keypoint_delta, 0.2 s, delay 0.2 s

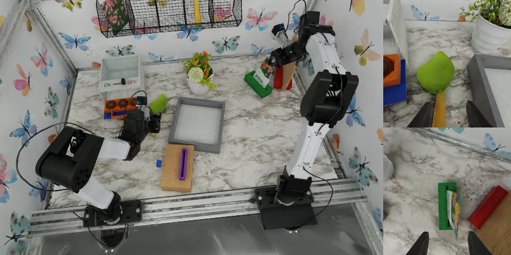R 324 668 706, -30 84 46, 88 6 47, 49. L -175 770 517, 24 45 86, 97 -15 -19, 44. Camera 860, -2 86 51, 100 3 0

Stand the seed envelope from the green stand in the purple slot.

R497494494493498495499500502 L500500500504499499496501501
